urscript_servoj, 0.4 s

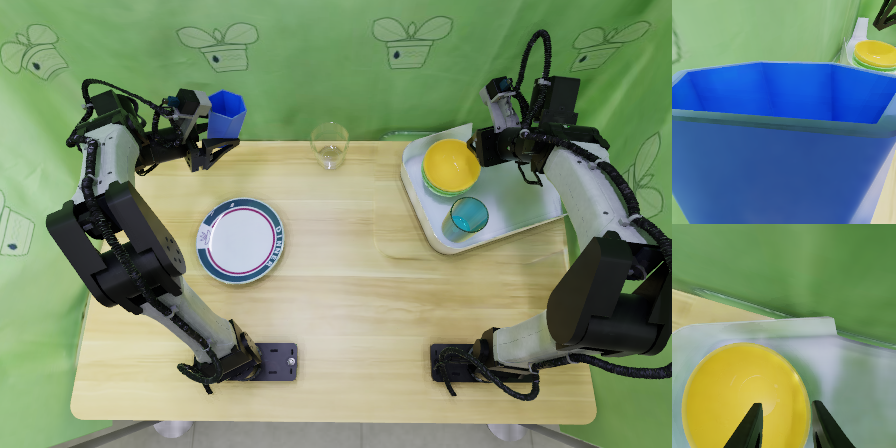R joints -7 98 70 -34 -19 -19, 418 -229 131, 50 26 -83, 31 -94 -11, 30. L joints 26 114 85 -54 69 82, 418 262 175, 46 -82 -35, -87 -49 1, 54. Camera 21 44 830, 31 1 -95, 1 -100 -1
servoj([-0.1256, 1.7038, 1.2290, -0.5876, -0.3283, -0.3258]) # right
rq_move(174) # right
servoj([0.4615, 1.9921, 1.4913, -0.9424, 1.2117, 1.4244]) # left
rq_move(108) # left

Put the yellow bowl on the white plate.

servoj([-0.1616, 1.7530, 1.3062, -0.6866, -0.3532, -0.4902]) # right
rq_move(176) # right
rq_move(220) # left
